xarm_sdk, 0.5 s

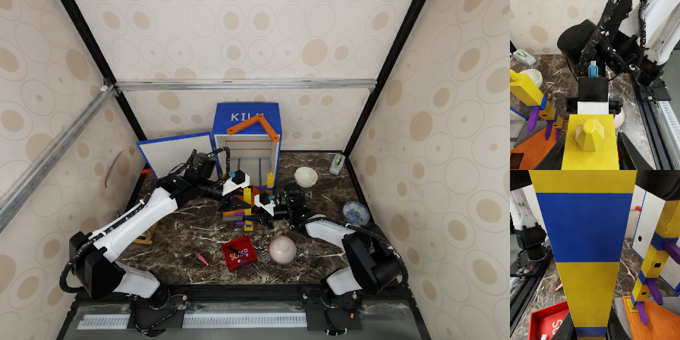R 236 -14 196, 1 99 -17, 100 -1 0, 22. L 234 -11 300, -1 -89 -46, -100 2 0, 45. Camera -145 -36 907, 64 0 -77, -1 -100 0
right.set_servo_cartesian([235.9, -14.0, 195.6, -179.9, -80.1, 89.3])
right.set_gripper_position(196)
left.set_servo_cartesian([234.5, -11.3, 299.8, -179.8, -62.7, -91.1])
left.set_gripper_position(402)

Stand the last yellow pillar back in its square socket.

right.set_servo_cartesian([235.9, -14.0, 195.6, -180.5, -80.1, 90.0])
right.set_gripper_position(0)
left.set_servo_cartesian([235.2, -11.7, 299.5, -179.4, -62.9, -91.4])
left.set_gripper_position(1)
